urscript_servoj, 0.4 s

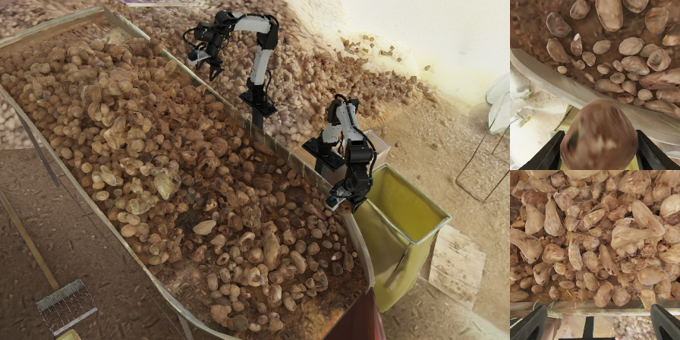R joints -13 76 98 -83 -6 -10, 275 -276 312, 48 -1 -87, -2 -100 0, 94. L joints 52 111 110 -76 2 55, 257 553 184, 16 14 -98, -4 -99 -15, 66. Camera 1114 997 1516, -42 -47 -78, -75 66 0
servoj([-0.2352, 1.3348, 1.7181, -1.4566, -0.1072, -0.1817]) # right
rq_move(0) # right
servoj([0.9135, 1.9429, 1.9161, -1.3341, 0.0410, 0.9668]) # left
rq_move(77) # left

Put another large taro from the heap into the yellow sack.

servoj([1.2335, 2.0607, 1.9714, -1.4221, 0.0198, 0.9091]) # left
rq_move(187) # left
